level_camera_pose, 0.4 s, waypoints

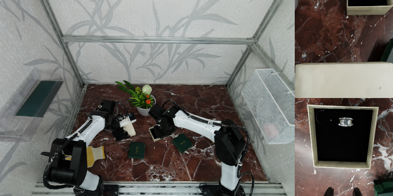R 94 802 390, -5 99 11, 93 1 38, 23. L -113 786 411, 48 85 20, 38 1 -93, 87. Camera 885, 1 77 63, 100 -1 0
R524701347495599511593501538023 L472696353548585520538501407087

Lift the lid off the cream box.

R523702348497599511593499536024 L471697351548586520538500407085
